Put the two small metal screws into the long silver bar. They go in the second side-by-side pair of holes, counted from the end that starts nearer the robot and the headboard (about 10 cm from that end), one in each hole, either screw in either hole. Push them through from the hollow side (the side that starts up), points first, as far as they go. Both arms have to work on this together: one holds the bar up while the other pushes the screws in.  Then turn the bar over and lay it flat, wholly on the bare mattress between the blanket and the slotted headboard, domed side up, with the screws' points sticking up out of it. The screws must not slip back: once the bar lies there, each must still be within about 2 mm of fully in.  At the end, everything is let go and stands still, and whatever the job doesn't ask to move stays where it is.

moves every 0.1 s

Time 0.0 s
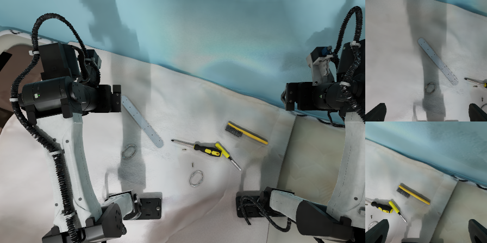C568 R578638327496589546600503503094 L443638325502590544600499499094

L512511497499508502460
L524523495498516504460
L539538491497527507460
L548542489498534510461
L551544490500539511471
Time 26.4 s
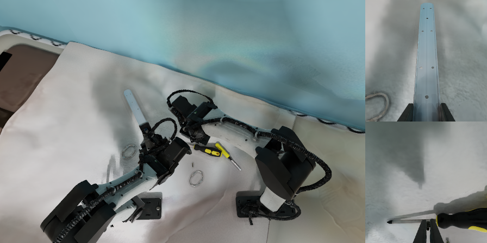C568 R508701320497598518591510460005 L466700318467559574591499541031

R467412519547461510496 L517473516500547496490
R467412521549461510496 L523471517501551495490
R466410521550460510496 L526471515501554494490
R462411523551460511496 L529471512502557494490
R458411525552460513496 L532471508502559493490
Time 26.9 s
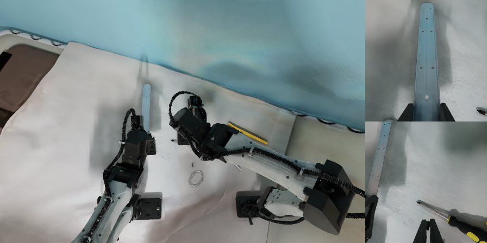C568 R499680321473581552596521518005 L462698320506568573600494498031

R450427533552459514496 L535465507504560492490
R444439539553458515496 L536455510508559490490
R440452543550460516496 L533458508510550490490
R439457545547462518496 L528461505511541491490
R449460536538470517496 L524466502512529493490
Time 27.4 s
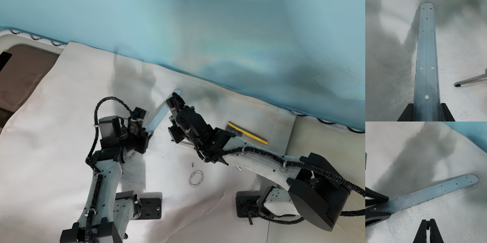C568 R485682331444558559575507566005 L467694320546570555585483451031

R460457525531477516496 L518469505512519495490
R472453515524484515496 L513472506512512495490
R481458511518490513496 L509473509511508496490
R489467510512494510496 L507473510510506496490
R492475509509496508496 L506473511510505496490
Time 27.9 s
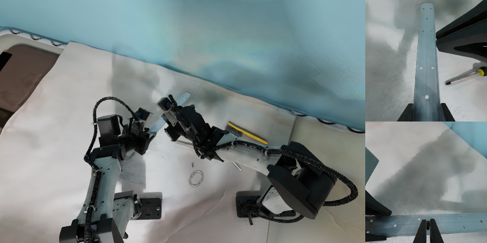C568 R479684333434551555564500577005 L470692320553567551579483441031

R493474510508497509496 L505476510509504496490
R493473510508498509496 L504483507507503497490
R493469510509498510496 L503489504505501498490
R492468510509498510496 L503491503504501499490
R491468509509498510496 L503492503504501499490
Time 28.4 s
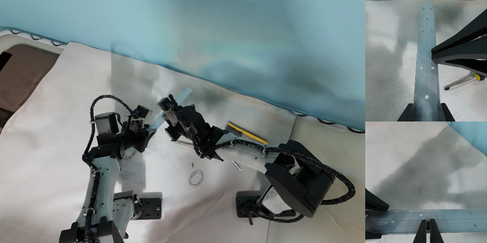C568 R479685333434551555564500577005 L470688321555564554578484439031

R491470508508498509496 L503493503503501499490
R492471507508497509496 L502495503
R492472507508497509496 L502495503
R492473506507497508496 L501496503
R493475505506498507496 L499498503
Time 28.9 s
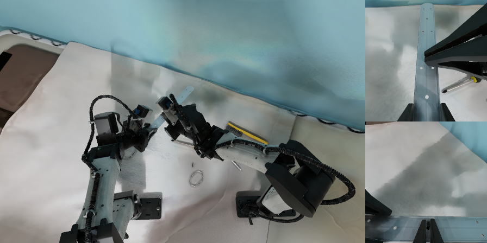C568 R478683334431548555562500578005 L471686321557561554576484437031

R496479505505499506496 L497501502
R497481505504500505496 L497503501
R498484504504501504496 L497504500
R498486503503501503496 L497505499498498501490
R499487503503501503496 L497505499497498501490
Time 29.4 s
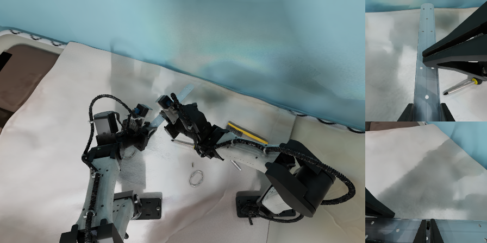C568 R477681335429544555562500579005 L471685322557560555576485437031

R499489502502501502496 L497505499497498501490
R499491502 L498505498498499501490
R500494502 L498505499
R499497502 L498505498
R499498501 L499504498
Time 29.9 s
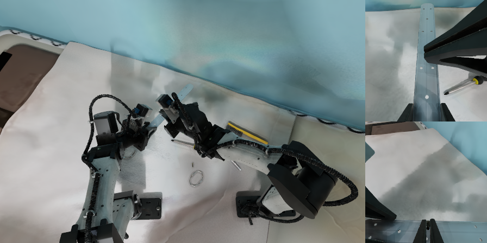C568 R477678335429542556562500579005 L471686322557561556577486437031

L499504498
L500504498
L500504498
L501503498
L501503498
L501503498
L500503498
R499503501500500502496 L500502498
R497505501501501505496 L500502498
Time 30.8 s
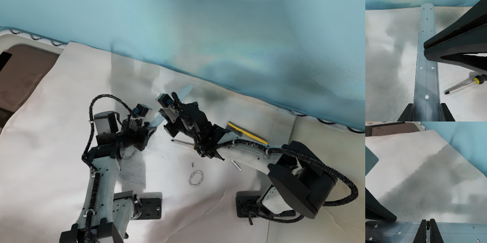C568 R476677335428541556562500579005 L471686322556561555577485438031

R496508501501500506496 L501502498
R497515500500501506496 L501502498
R500525498498500503496 L501502498
R501532496496500499496 L500502498
R502529496495500498496 L500502499
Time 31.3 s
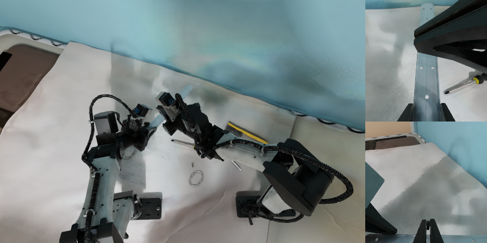C568 R475674337426532559562501578005 L471686322556562555577485438031

R502526495495500498496
R503526496495500497496
R504527495495500497496
R504528495495500496496
R503525495495500496496
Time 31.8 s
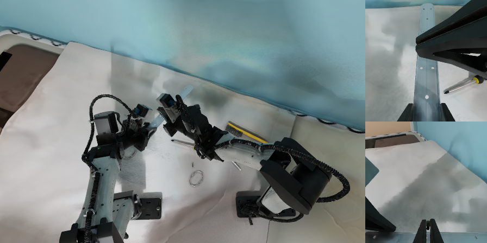C568 R475678336426534558563503578005 L471686322557562555577485438031

R502516498497500498496
R501506499
hold
hold
hold
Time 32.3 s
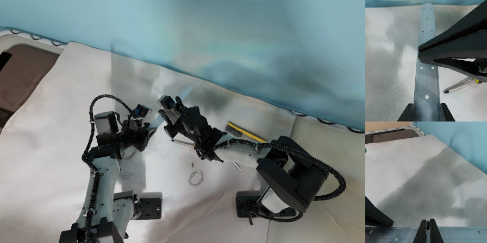C568 R476681336427536558563504578005 L471687322557562555577484438031

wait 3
R500501498
R499501497499499500496
R499501497
R498502496
R499503496
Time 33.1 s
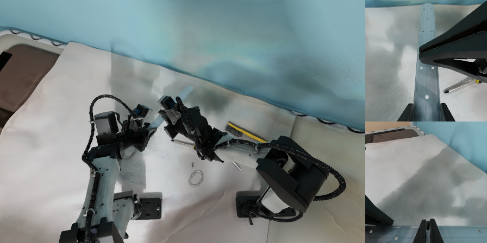C568 R476681336427536558563504577005 L471687322557562555577485438031

R498503497
R498502497
R497500497
R497499497
R497499498
R497499497
R497499498
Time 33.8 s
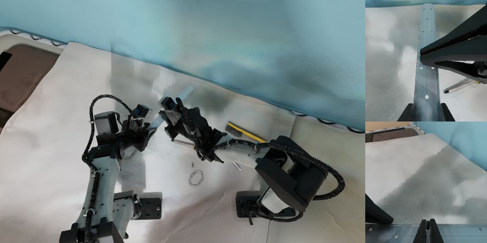C568 R476682335427536558563504578005 L471687322557562555577485438031

R498499498
hold
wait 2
R500500500497501502496
R500500500495502504496
R500503500495502503496
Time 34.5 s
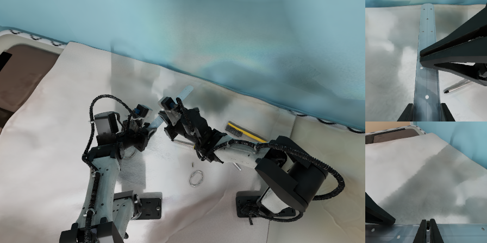C568 R476682335426536557563507577005 L471687322557562555577485438031

R500506500496502501496
R500509500497501499496
R500510500
R501510500499500498496
R502511499499500496496
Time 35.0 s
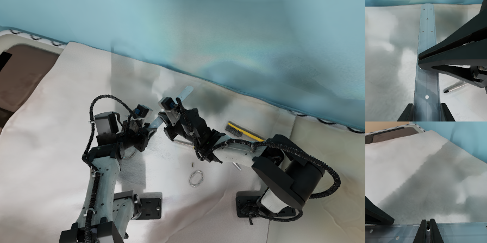C568 R475684335427537557564509576005 L471687322557562554577484438031

R503512498499499495496
R503511498499499495496
R504514497498499494496
R505516497498499492496
R506518496498498491496
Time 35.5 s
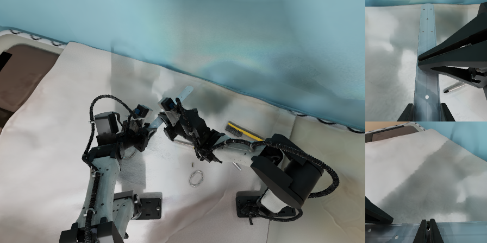C568 R475685335427538557564509576005 L471687322557562554577484438031

R506520495497498491496
R507522495496498490496
R508523495496499490496
R508524494495499489496
R509526494495499489496
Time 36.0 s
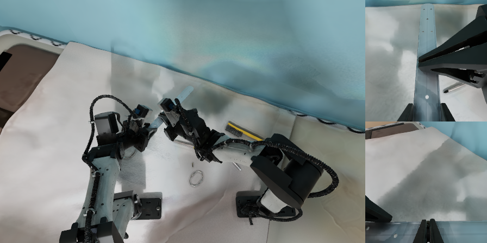C568 R476686335427539556564508577005 L471687322557562554577484438031

R509527493494499488496
R510530492493499487496
R511532491493499487496
R512533491492499486496 L500498501
R512532492492499487496 L500497501
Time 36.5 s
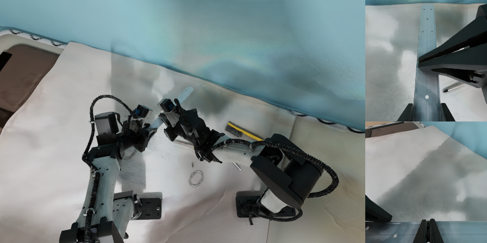C568 R476686334427540556563507577005 L471687321557562554577484438031

R512532492492499487496 L500497501
R512532492493499487496 L499497502
R512531492493499487496 L499497502
R512531492493499487496 L500497502
R511531492492499487496 L500497502
R500500500500500500496 L500497502
R500500500 L499497502
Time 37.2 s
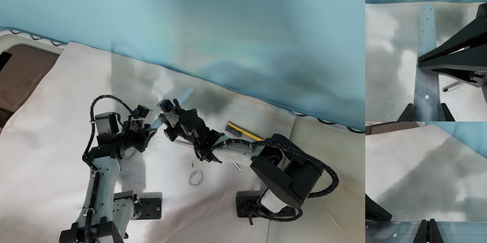C568 R476687334427541555563506578005 L471688321557563553577484438031

L500496502
R501502500 L500496502
R501502499499500500521 L500496502
R501502500499500500521 L500496502
R501502499499500499516 L500496502
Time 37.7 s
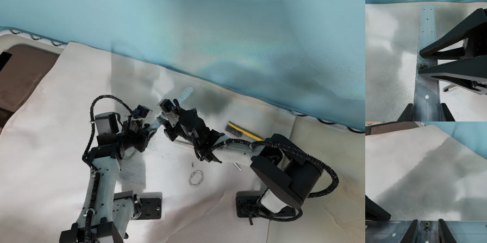C568 R476687334428540556563505577024 L471687321556563554577484438031

R501502499 L501497502
R501502499 L501497502
R501502499 L501497502
R501497499 L501497502
R502492499 L501497502
R509485493495503497500 L501497502
R516477488491505496500 L501497502
R529480474482512492500 L501498501
R537486464475518489500 L500499500
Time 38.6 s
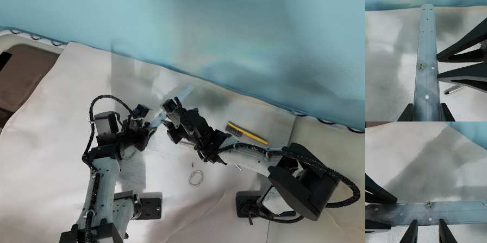C568 R481686329434553553567510574025 L471685323557560556576487437031

R542502454469523486500 L500503498
R545508453467528486500 L499507495494499500490
R547513452467531485500 L499509494494499500490
R549515451467532484500 L499509494494499500490
R543515457467533485500 L499510494493499500490
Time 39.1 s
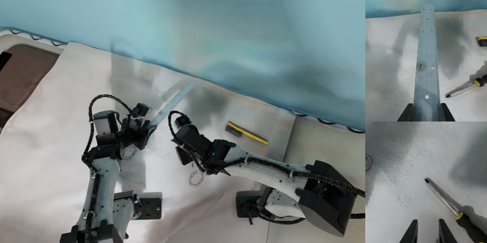C568 R498697307466587534587517546025 L471684323557559557576488436031

R537516463468533485500 L499509494494499500490
R523519476469532486500 L499508495495499501490
R513527482468530486500 L499505497497499501490
R505520490474524490500 L498503499
R501511496481520494500 L498502500
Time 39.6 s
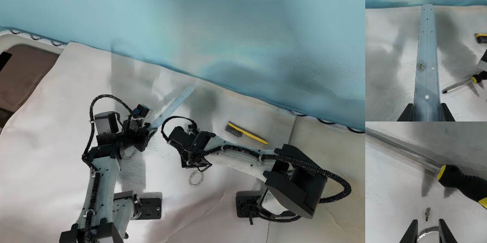C568 R507710297494600504599505510025 L471686321557562554576484437031

R497498500490513499500 L498501501
R495492502496508502500 L499500501
R495489504499505503500 L499500501
R495489505500504503500
R495489506501504502500
